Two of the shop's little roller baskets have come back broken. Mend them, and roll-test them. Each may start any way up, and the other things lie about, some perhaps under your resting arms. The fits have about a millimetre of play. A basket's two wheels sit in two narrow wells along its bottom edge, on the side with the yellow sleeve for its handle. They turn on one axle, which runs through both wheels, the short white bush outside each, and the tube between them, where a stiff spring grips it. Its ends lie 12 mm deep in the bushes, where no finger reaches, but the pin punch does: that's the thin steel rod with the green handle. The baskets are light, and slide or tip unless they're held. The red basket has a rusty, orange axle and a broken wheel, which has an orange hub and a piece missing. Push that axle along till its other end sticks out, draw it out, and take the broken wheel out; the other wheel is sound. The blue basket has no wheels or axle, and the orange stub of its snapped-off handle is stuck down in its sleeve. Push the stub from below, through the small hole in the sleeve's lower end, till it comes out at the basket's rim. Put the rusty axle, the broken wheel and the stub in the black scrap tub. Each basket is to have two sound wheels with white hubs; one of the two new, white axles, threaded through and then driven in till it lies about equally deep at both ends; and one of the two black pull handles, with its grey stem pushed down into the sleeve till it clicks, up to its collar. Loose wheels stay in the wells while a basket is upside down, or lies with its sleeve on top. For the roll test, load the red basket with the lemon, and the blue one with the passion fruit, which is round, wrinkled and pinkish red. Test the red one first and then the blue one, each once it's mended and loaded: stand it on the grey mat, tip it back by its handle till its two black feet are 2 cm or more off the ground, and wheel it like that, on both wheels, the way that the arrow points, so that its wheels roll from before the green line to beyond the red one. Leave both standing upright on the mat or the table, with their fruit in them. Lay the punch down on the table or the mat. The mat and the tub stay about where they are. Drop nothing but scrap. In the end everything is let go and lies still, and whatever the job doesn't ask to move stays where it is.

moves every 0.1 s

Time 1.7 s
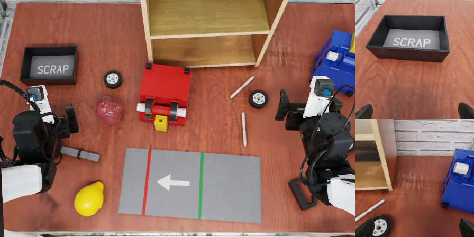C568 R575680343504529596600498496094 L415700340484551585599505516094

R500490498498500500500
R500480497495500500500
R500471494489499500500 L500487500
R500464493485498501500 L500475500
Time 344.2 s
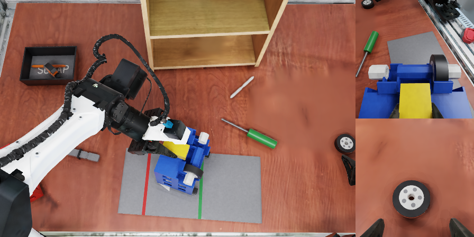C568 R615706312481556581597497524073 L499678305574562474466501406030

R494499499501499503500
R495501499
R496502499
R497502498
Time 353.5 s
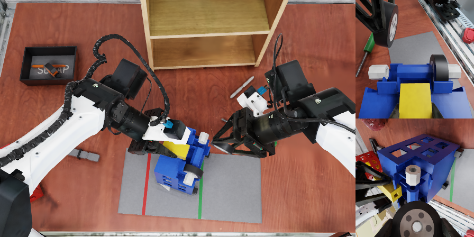C568 R523672307429570492570568477051 L499678305574562474466501406030

R494502499498499503490
R496501498498499503490
R497501497498499503490
R497501496498498502490
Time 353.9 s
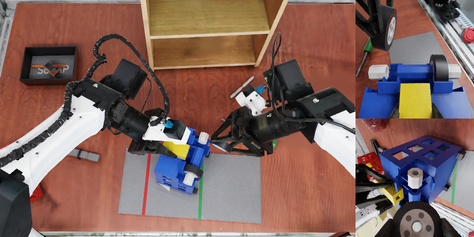C568 R522672307429570493570568477051 L499678305574562474466501406030

R497501496498498502490
R498501496
R499501497
R500500497
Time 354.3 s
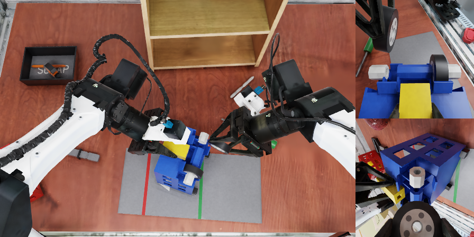C568 R521672307428569491568569476051 L499678305574562474466501406030

R500501498
R501501498
R501502498
R501501499
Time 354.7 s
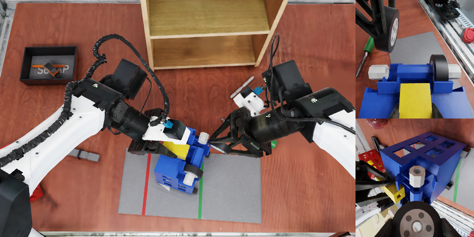C568 R521672306428568491568569477051 L499678305574562474466501406030

hold
hold
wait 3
R497503502500501501490
R494505503
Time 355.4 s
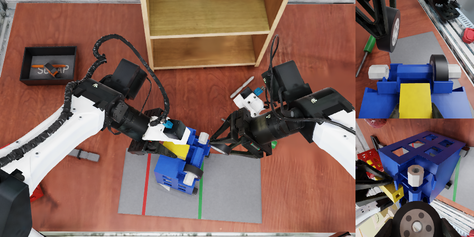C568 R521673306428568490569569477051 L499678305574562474466501406030

R491508504500503502490
R490508505500503502490
R491507506500504502490
R492504508501503502490
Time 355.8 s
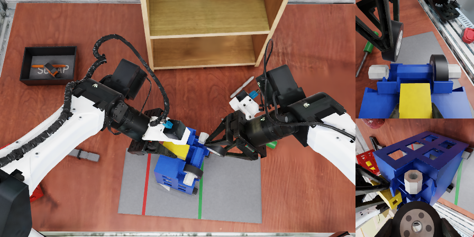C568 R519676306427568490568569476051 L499678305574562474466501406030

R492504507
R493504506
R495503505
R497501505
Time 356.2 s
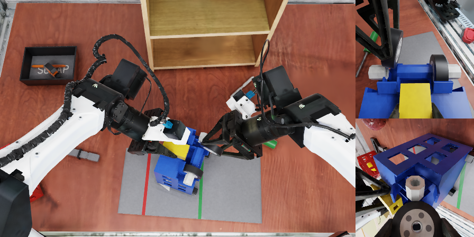C568 R518677307427567491567570475051 L499678305574562474466501406030

R498500504
R498500504
R497500502
R497500500
R496500498
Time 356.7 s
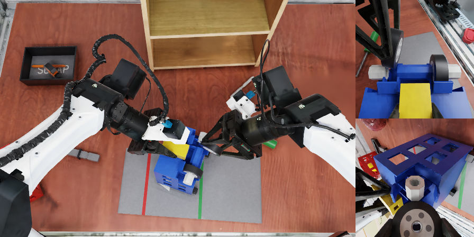C568 R517677307426567491567570474051 L499678305574562474467501406030

R496500495
R496500496500499500490
R497499497498498501490
R497500498496495501490
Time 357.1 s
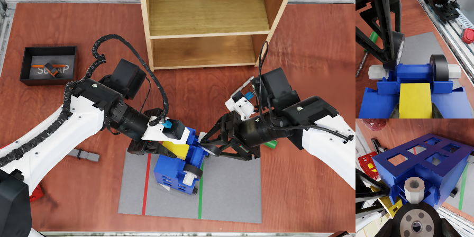C568 R517678307426567491567570474051 L499678305574562474466501406030

R497501500494493502490
R497502501492491503490
R497502502492490504490
R497502501495492503490
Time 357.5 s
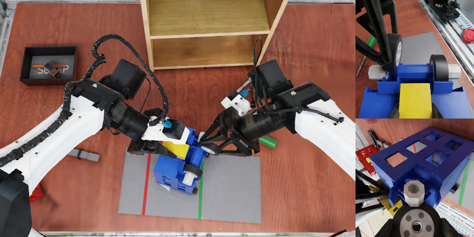C568 R516678307426564480567569473051 L499678305574562474467501406030

R498501500498495502490
hold
hold
R499499499
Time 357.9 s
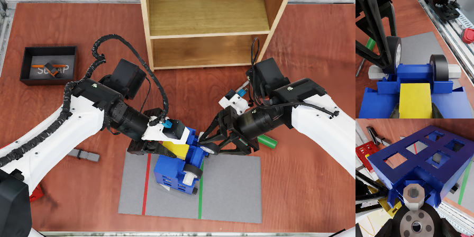C568 R516679308426563478567570475051 L499678305574562474467501406030

R499498499
R499498499
R499498499
R499497499
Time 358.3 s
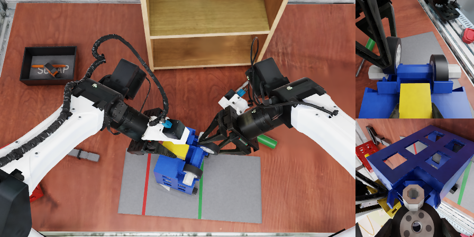C568 R516679308426563477567570475051 L499678305574562474467501406030

R499497499
R499498499
R499498500
R499498500
R498499500497497501490
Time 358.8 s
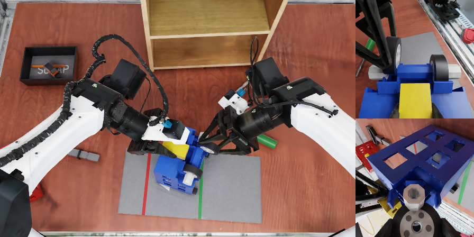C568 R516679308426563477567570475051 L499678305574562474466501406030

R497501501495494502490
R496503501493492502490
R498505500492491502490
R500503498494494501490
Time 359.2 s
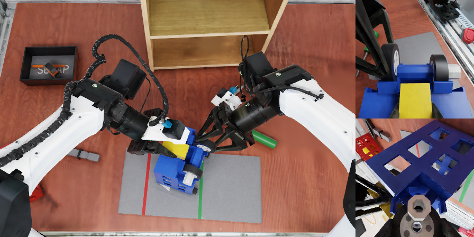C568 R514680309427560468567570475051 L499678305574562474466501406030

R502501497497497501490
R504500496499499500514
R504499497499500500512
R504500497499500500511
